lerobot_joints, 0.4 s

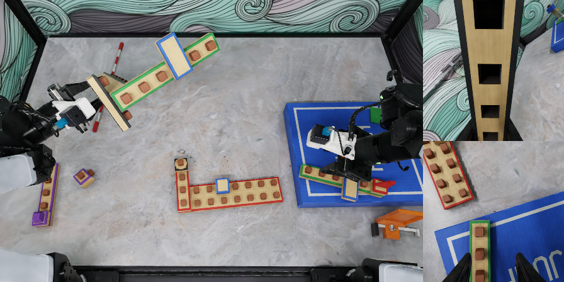R joints -4 80 51 -52 -27 -78, 260 -251 107, 20 44 -88, 96 -28 8, 51. L joints 13 92 31 65 64 46, 371 232 226, 62 -79 5, -48 -43 -77, 31. Camera -3 7 717, 45 0 -89, 0 -100 0
{"right_j1.pos": -4.3, "right_j2.pos": 80.3, "right_j3.pos": 50.9, "right_j4.pos": -51.6, "right_j5.pos": -26.7, "right_j6.pos": -77.8, "right_grip.pos": 54, "left_j1.pos": 13.5, "left_j2.pos": 91.6, "left_j3.pos": 31.2, "left_j4.pos": 64.7, "left_j5.pos": 64.0, "left_j6.pos": 46.5, "left_grip.pos": 34}

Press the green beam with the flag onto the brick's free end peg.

{"right_j1.pos": -4.3, "right_j2.pos": 81.8, "right_j3.pos": 50.2, "right_j4.pos": -54.0, "right_j5.pos": -28.7, "right_j6.pos": -78.4, "right_grip.pos": 55, "left_j1.pos": 13.7, "left_j2.pos": 90.6, "left_j3.pos": 31.3, "left_j4.pos": 64.9, "left_j5.pos": 64.3, "left_j6.pos": 46.7, "left_grip.pos": 19}
